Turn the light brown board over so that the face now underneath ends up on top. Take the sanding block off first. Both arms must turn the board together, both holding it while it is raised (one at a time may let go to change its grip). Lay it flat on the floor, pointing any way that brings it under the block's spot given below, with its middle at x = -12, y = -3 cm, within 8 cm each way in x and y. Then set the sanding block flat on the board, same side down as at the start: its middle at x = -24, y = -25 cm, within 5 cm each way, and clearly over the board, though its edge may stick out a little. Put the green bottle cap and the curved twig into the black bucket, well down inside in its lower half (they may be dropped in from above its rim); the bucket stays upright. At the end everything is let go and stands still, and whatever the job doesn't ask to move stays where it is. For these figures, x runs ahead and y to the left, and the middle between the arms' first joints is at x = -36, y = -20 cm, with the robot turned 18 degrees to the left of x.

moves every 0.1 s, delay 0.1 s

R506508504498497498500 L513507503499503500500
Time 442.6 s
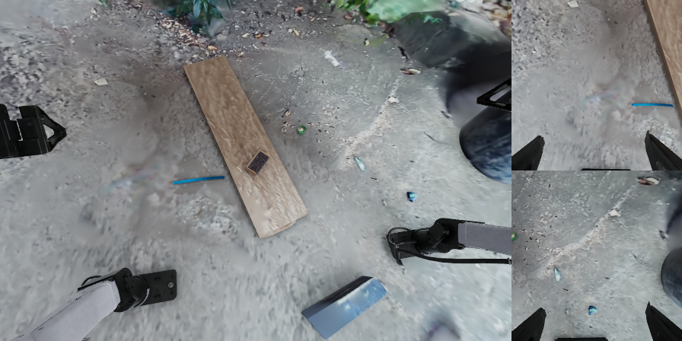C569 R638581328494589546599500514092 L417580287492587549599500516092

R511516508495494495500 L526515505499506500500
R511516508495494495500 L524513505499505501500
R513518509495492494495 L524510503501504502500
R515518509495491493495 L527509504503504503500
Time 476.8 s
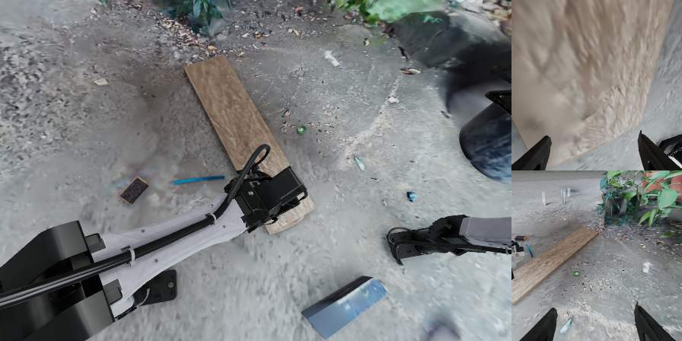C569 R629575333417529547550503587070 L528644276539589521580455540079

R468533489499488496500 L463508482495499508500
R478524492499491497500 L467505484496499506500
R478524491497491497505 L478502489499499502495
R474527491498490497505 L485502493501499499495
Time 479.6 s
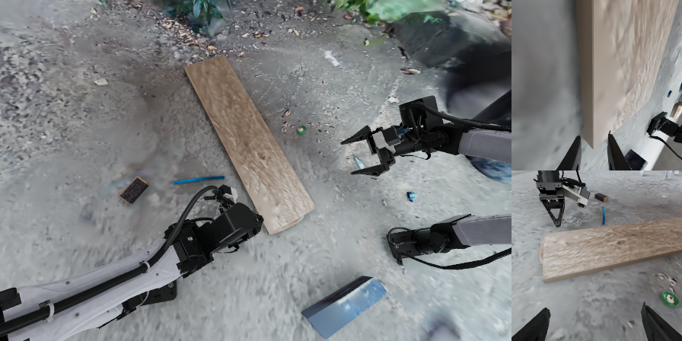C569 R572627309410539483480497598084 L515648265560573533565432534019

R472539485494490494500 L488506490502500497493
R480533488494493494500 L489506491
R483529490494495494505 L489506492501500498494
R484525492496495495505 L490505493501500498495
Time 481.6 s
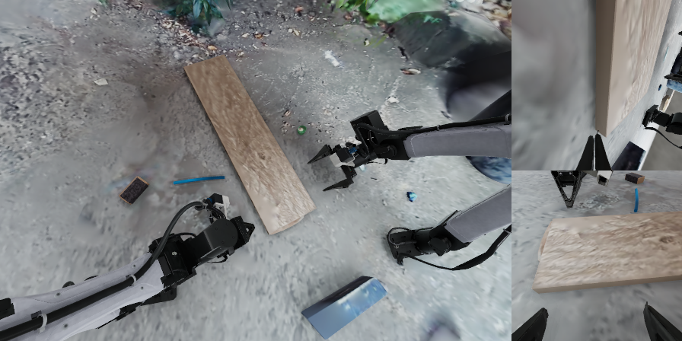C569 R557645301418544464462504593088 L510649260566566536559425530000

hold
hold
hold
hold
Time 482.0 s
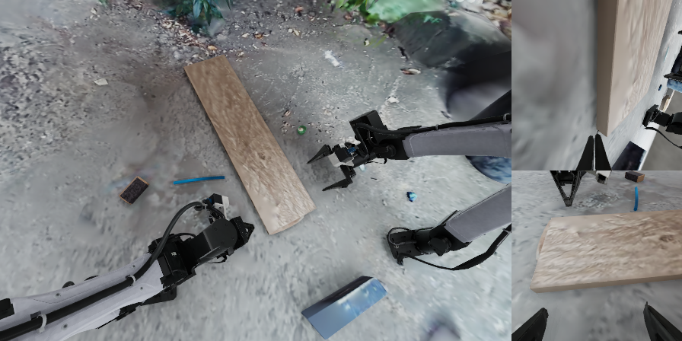C569 R557645301418545464462505593088 L510650260566566536559425530000

R498515498 L503507501
R496528498 L506514502
R499530494 L503519501
R503527490496500497500 L500522499498499504500
R503523489496500498500 L502518500498499503500
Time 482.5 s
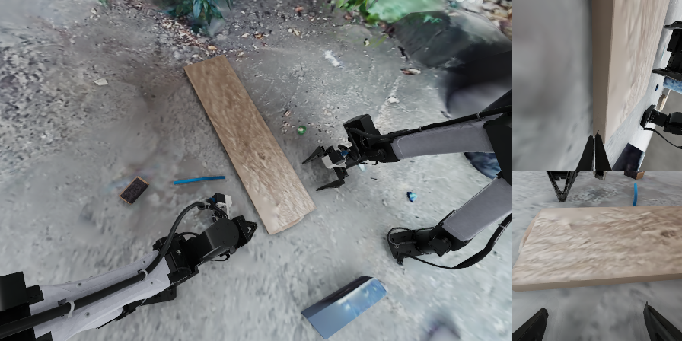C569 R554651303417544465462501592088 L512651262568564537557423529000

R500522488497500498500 L504517501498499503500
R499521486496500497500 L504517501498500503500
R499519484496500495500 L506512502
R500519484496501494500 L508508503
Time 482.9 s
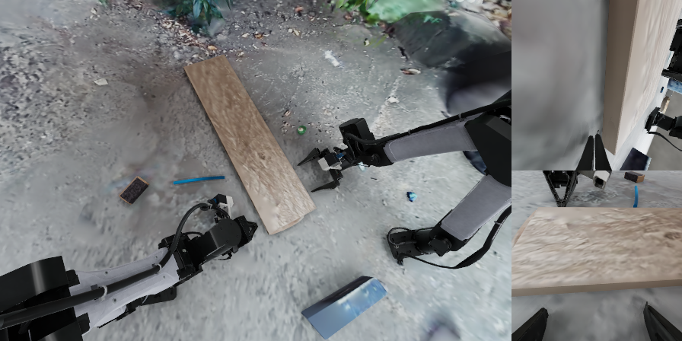C569 R551653302416540464461500592088 L513655262567565537558424530000

R501517485497501493500 L509505504
R502515486497502493500 L510504504
R503514488498502493500 L509505504
R503512489498502493500 L509504503
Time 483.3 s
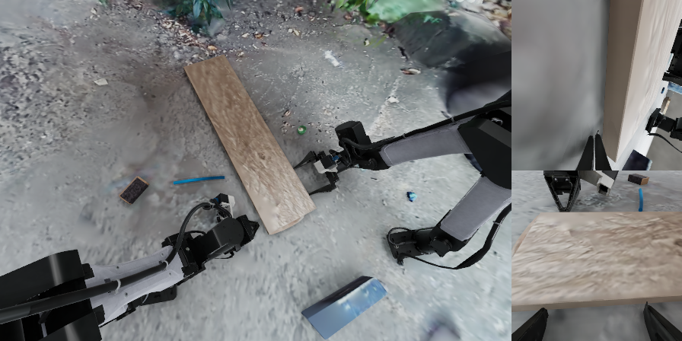C569 R549653300416540463460501592088 L515656263567565537557424530000

R501510488498502494500 L508504503
R499508487499501494500 L508504503
R500508488500501494500 L507504502
R502508489500500495500 L506504502
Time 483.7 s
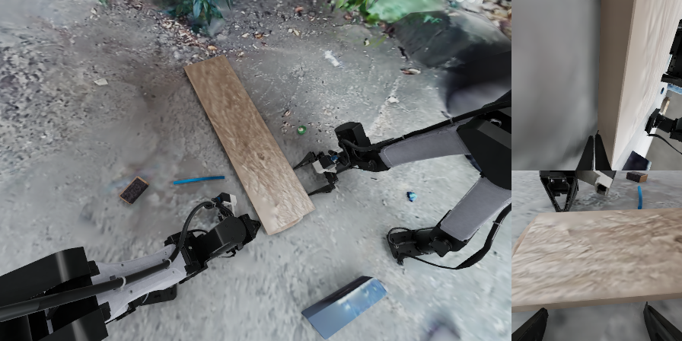C569 R548654299416540463462504592088 L516656263567565537557424530000

R503507490501500496500 L506504502
R503507490501500496500 L506504501
R503507490502500496500 L505504501
R503507490502500496500 L505504501
R503507490501500496500 L505503501
R503507490501500496500 L505504501
R503507490502500496500 L505503501
R503507490502500496500 L505503501
R503507490501500496500 L505503501
R503507490501500496500 L505504501
R503507490502500496500 L505503501
R501507488501499496500 L504505501
R499507486501498496500 L503506500
R498506484501498496500 L505505501500500501500
R497504483501497497500 L506504502
R497501483495498494500 L505501502500500500510
R497498482490498492500 L505497501500500499510
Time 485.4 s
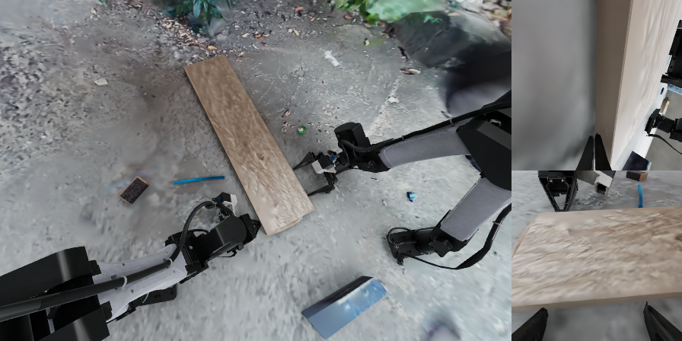C569 R548654299416541464462505592088 L516656263567565537557424530000

R496495484485499491500 L505493501501500499518
R494492482481499492500 L504491501501500499514
R494492481479499491500 L503490501501500498519
R494492480479498491500 L503489501501500498514
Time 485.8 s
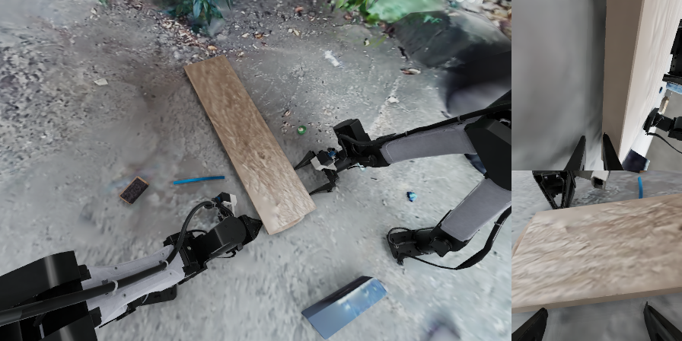C569 R549653300419543461464515592088 L515655263567564537557423529016

R494493480480498491500 L503488501501500498519
R493493479480498491500 L503488501501500498514
R493493479480497491500 L504487501501500498518
R493493479480497492500 L504486501501500497514
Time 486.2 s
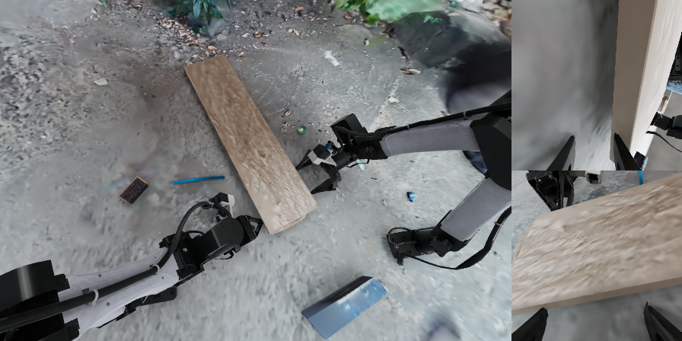C569 R549651300423545455468533589088 L514652262567565537557424530038

R493493478480497493500 L504486501501500497518
R493493478480496493500 L504486501501500497513
R493493478480496493500 L504485501501500497518
R492493478481496493500 L504485501501500497514
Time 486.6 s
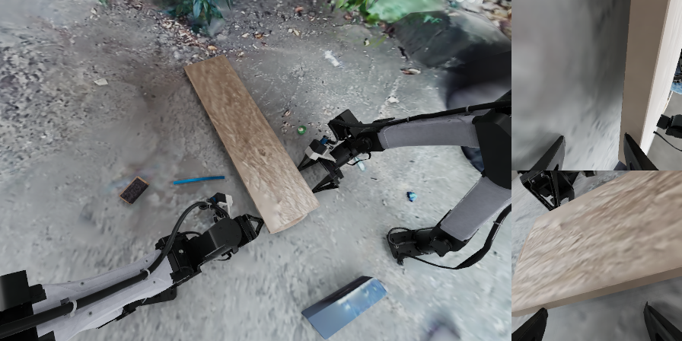C569 R549650300427546449472548583088 L512651262566565537558424530057

R489492478485491496500 L506487501501500496508
R486490478489485500500 L507488502501501496500
R482491479493481504500 L508489502501501496500
R480492479495480508500 L508489502501501496500
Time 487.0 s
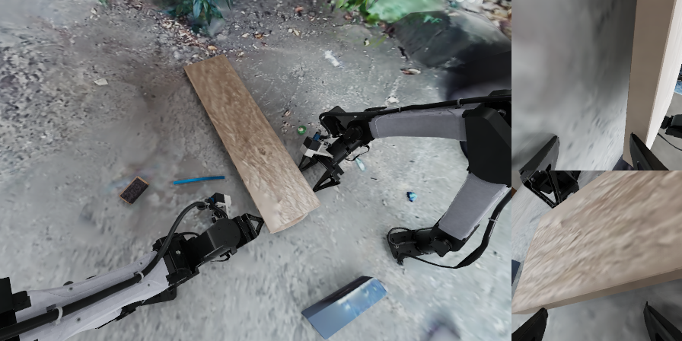C569 R549649299437548438470558575088 L512650262566566537558424530063

R479492479497480511500 L508489502501501496500
R478492480497480512500 L508489502501501496500
R477492480497480512500 L508489502501501496500
R476492479496481513500 L508489502501501496500
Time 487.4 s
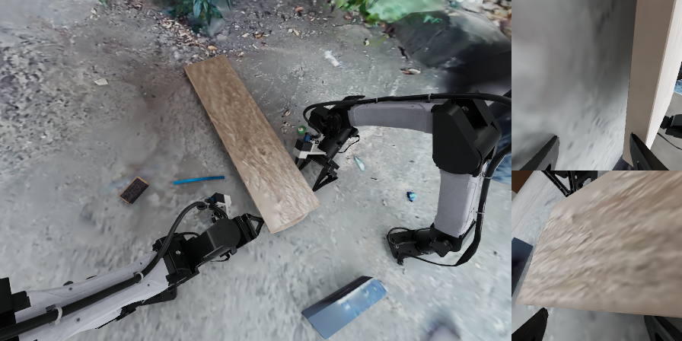C569 R547649297452547426454558567088 L512650262566566537558424530063

R480486482497487515500 L509489502501501496496
R483481486498493517500 L511489502501501496500
R480474486500496519500 L512491504501500496484
R477466487499498520500 L514493506502500495487
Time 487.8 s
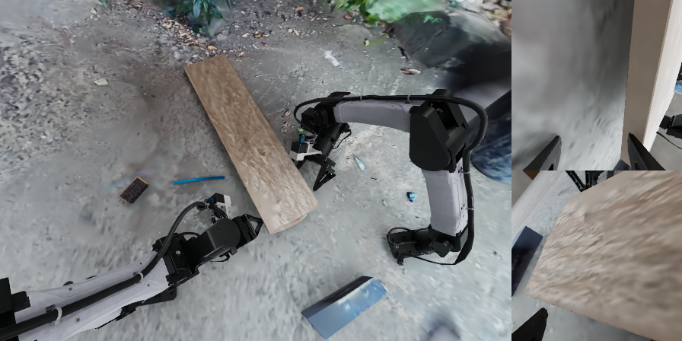C569 R546649296458545421446558561088 L512651261565566537559425530056

R477464488498499518500 L516494507502500495481
R477462489498500517500 L518492508502501494487
R500500500500500500500 L500500500500500500494
R500500500500500500500 L500500500
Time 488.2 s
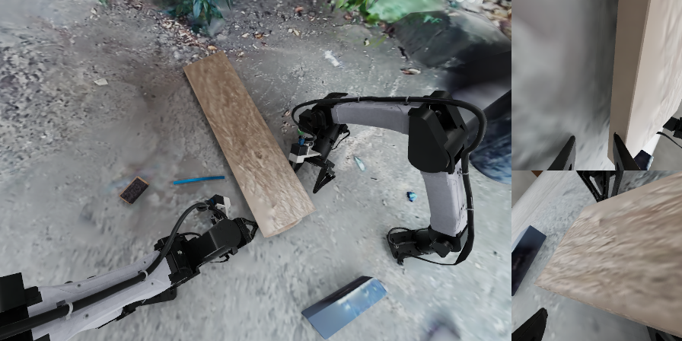C569 R545648294460544420443557560089 L511653261564568536560427531032

R496497497 L495495499
R494492497499501504500 L497495500
R488482495498501510500 L504491503502500497500
R482472493497502515500 L512488506503501494500
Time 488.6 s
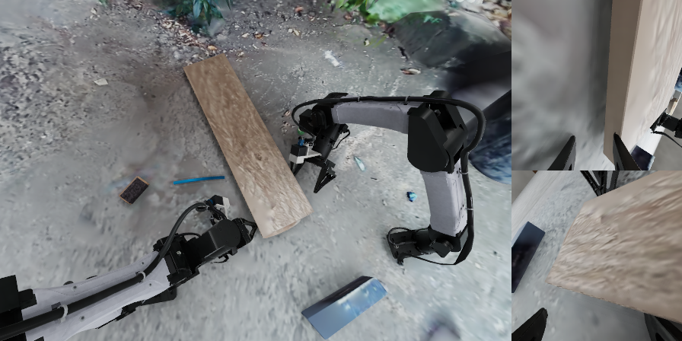C569 R546649295461546420445558560089 L510653260563569535562428532032

R476462491496503520500 L517485508504501492500
R470452489496503525500 L522482510505501490500
R468450488496503525500 L522484511505500491488
R466449486496503525500 L521487512504500492488
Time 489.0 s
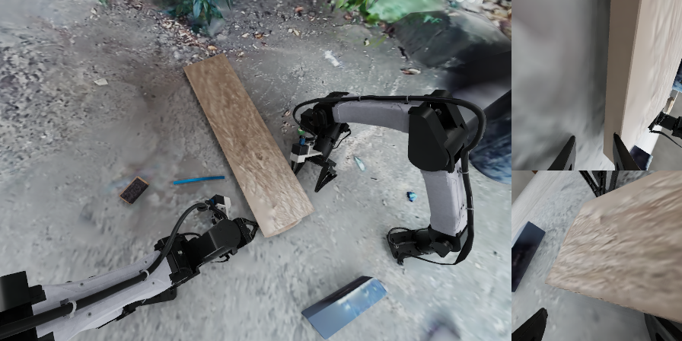C569 R547649295461545420445558560089 L512653261565567536560426531026

R464447485496503524500 L520488511504500493483
R464446485496503524500 L521487511504500493489
R466448485495504517500 L518487509503500494488
R500500500500500500500 L500500500500500500493
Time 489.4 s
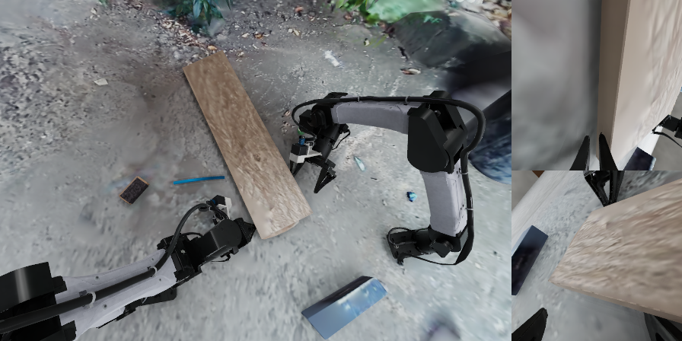C569 R545647294460543419444558558089 L512655261565568535560426531004

R500500500 L500500500500500500500
R498497499 L504493502
R494490498498502505500 L505493502
R494490498498502505500 L505492503
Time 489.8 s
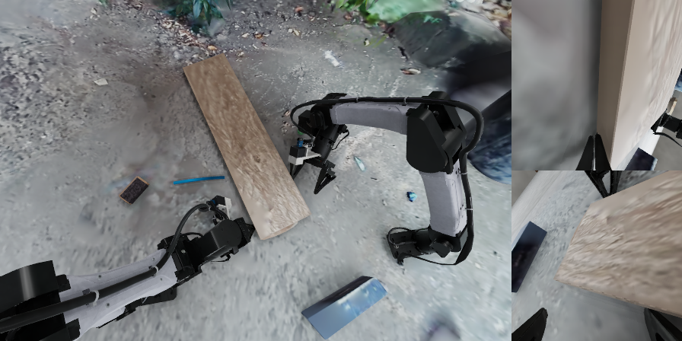C569 R546649294463546419445559559089 L511656260564568535561427531000

R488478496496503507500 L511489506502500496500
R481466494495505510500 L517486508503500495500
R475455493493507513500 L522484511504500493500
R469444491492508516500 L527481513504500492500
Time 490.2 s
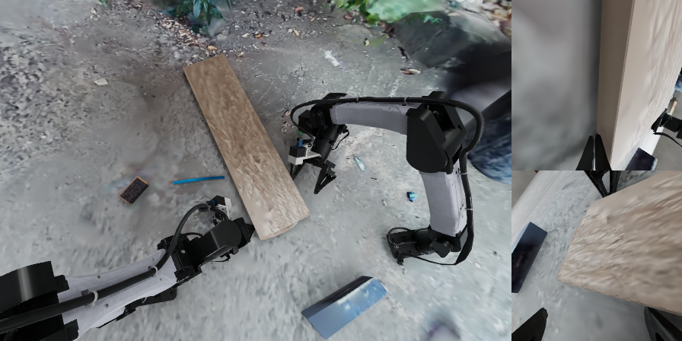C569 R546649294463546419446561559089 L511656261564568535561427531000

R465438490490511512500 L525481513504500492500
R461434488488514508500 L522482511504500493500
R461436487489513511500 L521482511504500494500
R463439487492510515500 L520482510503500494500
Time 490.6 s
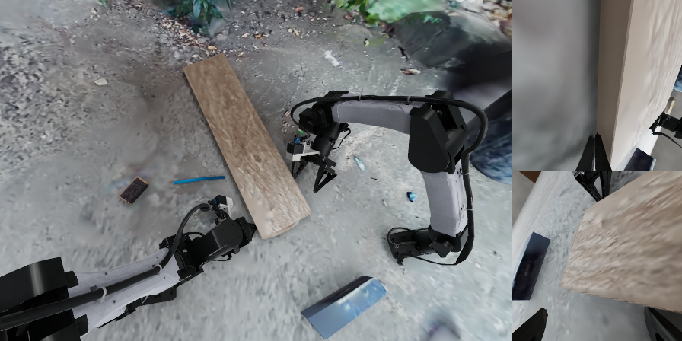C569 R546646294463546420461571559089 L513656261565567536560426530000

R461437485490512515500 L520482510503500494500
R462440485491511517500 L520482510503500494500
R460435483489514515500 L519482510503500494500
R461434484490511519500 L519482510503500494500
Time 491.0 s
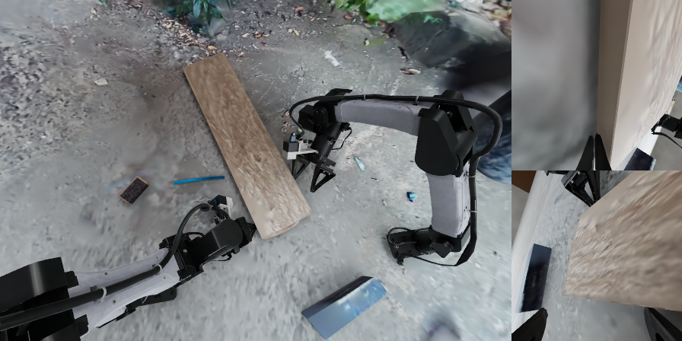C569 R544646294462549422472574560089 L513656261565567536560426530000

R463434484491508522500 L519482510503500494500
R465436485492505526500 L519482510503500494500
R461434483491510523500 L519482510503500494500
R461435483491509524500 L519482510503500494500
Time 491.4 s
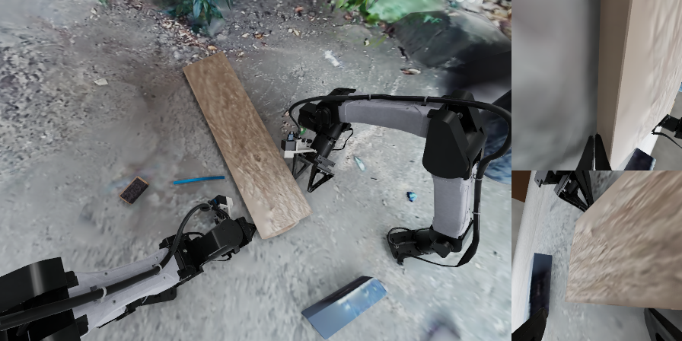C569 R543645294460552425483576562089 L512656261565567536560426530000

R464432482490507524500 L519482509503500494500
R466432482491503528500 L519482509503500494500
R467435482492502530500 L519482509503500494500
R468437482492501531500 L519482509503500494500
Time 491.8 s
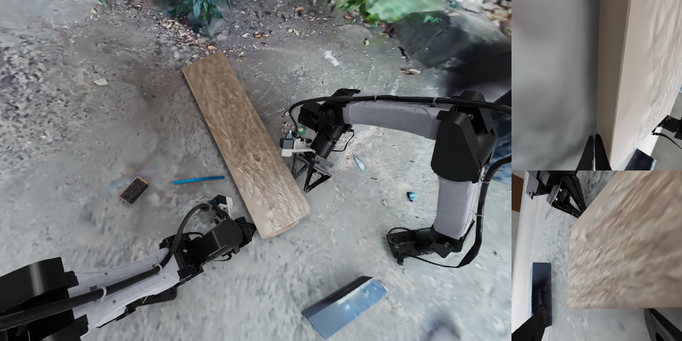C569 R542644295458554427491577563089 L512656261565567536560426530000

R468437482493500531500 L519482509503500494500
R468436482493500531500 L519482509503500494500
R468436482493500531500 L519482509503500494500
R468436482493500531500 L519482509503500494500
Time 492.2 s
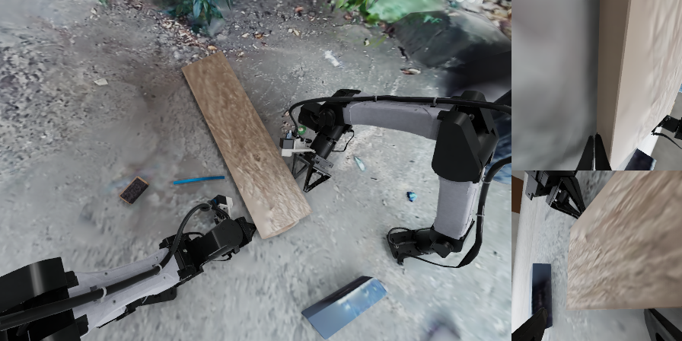C569 R542644295458554427491578563089 L512656261565567536560426530000

R468437482493500531500 L519482509503500494500
R468437482493500531500 L519482509503500494500
R468437482493500531500 L519482509503500494500
R468437482493499532500 L519482509503500494500
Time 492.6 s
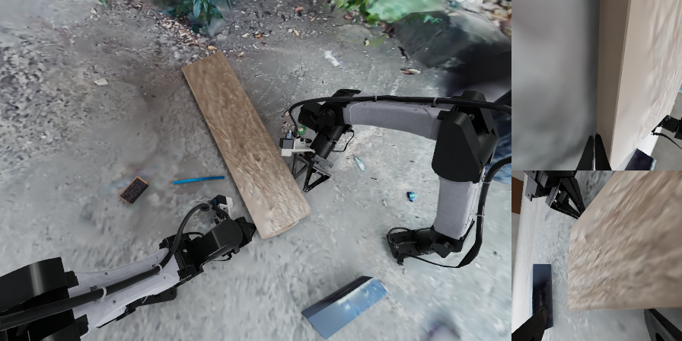C569 R542644295458554427492578562089 L512656261565567536560426530000

R500500500500500500500 L500500500500500500500
hold
R498497499
R495493498498500504500
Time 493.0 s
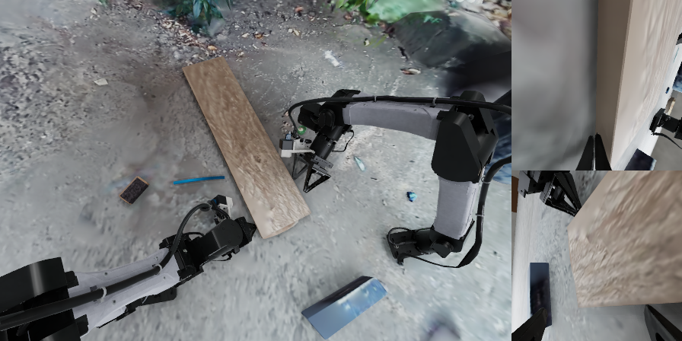C569 R542645295459556428493577563089 L512656261565567536560426530000

R488480494497501509500 L504497502501500499500
R480467490496502515500 L506495503501500498500
R478462488495502517500 L508494504501500497500
R472449484494502522500 L510492505502500496500
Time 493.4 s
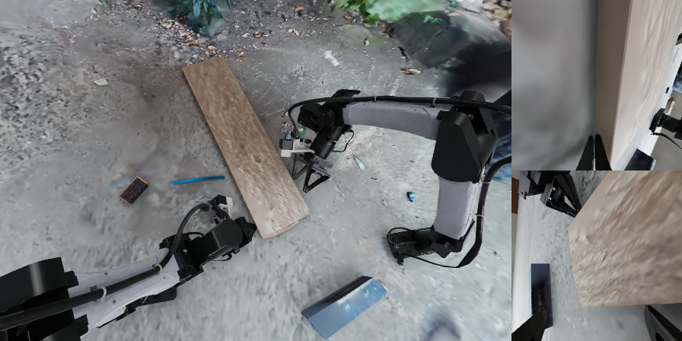C569 R542645295459556428496578563089 L512656261565567536560426530000

R465437479493502528500 L513490506502500495500
R466438480493501529500 L513491506502500496500
R468438480493500529500 L513491506502500496500
R465432478493499533500 L514490507502500495500
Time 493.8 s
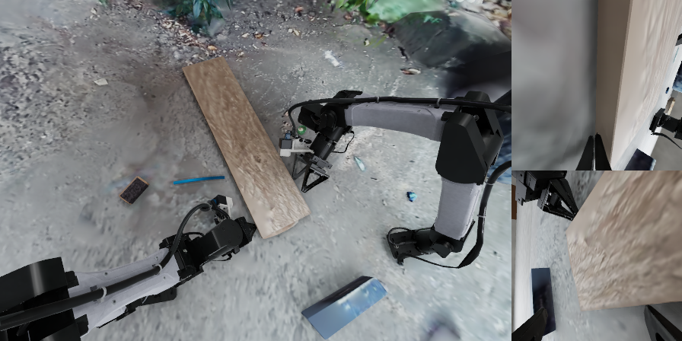C569 R542645295458557429500578563089 L512656261565567536560426530000

R465432478493499533500 L514490507502500495500
R466432478493498533500 L514490506502500495500
R466433478493497534500 L514490506502500495500
R466433478493497534500 L514490507502500495500
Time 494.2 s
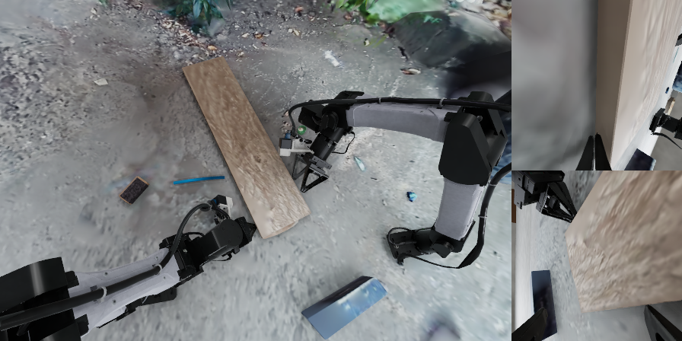C569 R542645295457557430502578563089 L512656261565567536560426530000

R466433478493496534500 L514490507502500495500
R466433478493496534500 L514490506502500495500
R466433479494496535500 L514490506502500495500
R466433479494496534500 L514490506502500495500
R466433478494496534500 L514490507502500495500
R466433479494496534500 L514490507502500496500
R466433478493496534500 L514490506502500496500
R466433479494496534500 L514490507502500495500
R466432479494496534500 L514490507502500495500
R500500500500500500500 L500500500500500500500
hold
R498497499 L505498503
R497497498 L505498503
R490485494499501506500 L507496504
R482472489498502511500 L510494505501500498500
